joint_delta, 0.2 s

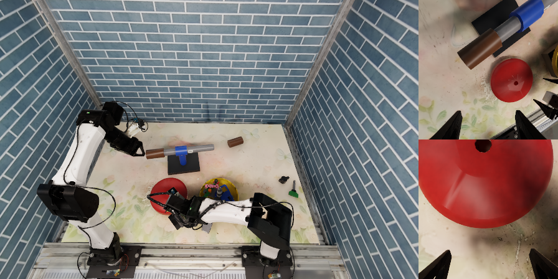R joints 71 99 60 -29 13 26, 163 38 49, 34 26 -90, 66 -75 3, 90. L joints -3 102 112 -90 17 20, 343 234 248, 15 -29 -94, -44 -88 20, 60. Camera -108 -59 899, 63 -1 -78, 0 -100 2

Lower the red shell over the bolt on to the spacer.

R508505499555524520501 L506480468506529651508
